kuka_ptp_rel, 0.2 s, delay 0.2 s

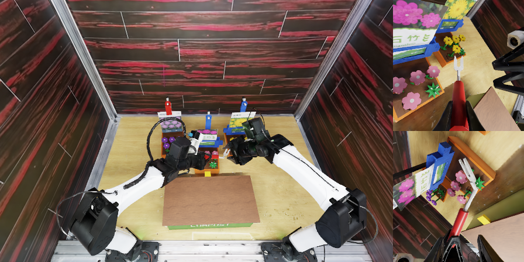R joints 27 88 79 -44 -18 89, 330 -73 222, 35 54 -77, -70 -39 -60, 43. L joints -37 84 55 -1 17 -26, 325 8 198, 49 -72 -49, -50 -69 52, 17. Camera -116 53 914, 63 0 -78, 0 -100 0

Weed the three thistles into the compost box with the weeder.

R: PTP_REL {A1 -1.88, A2 0.25, A3 -0.74, A4 -0.36, A5 -3.81, A6 -5.64}
R: GRIP(37.0)
L: PTP_REL {A1 3.70, A2 -2.38, A3 1.83, A4 -6.60, A5 3.62, A6 5.98}
L: GRIP(3.4)
